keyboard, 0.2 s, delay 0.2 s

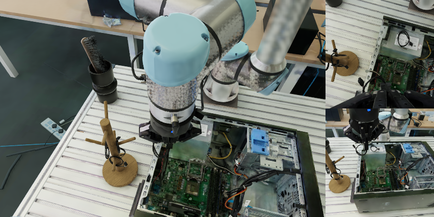R 15 448 273, 0 98 18, 100 -1 5, 2. Camera 742, 0 77 64, 100 0 0

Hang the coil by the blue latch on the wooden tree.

> a41 r11 s10 i2 q4 x2
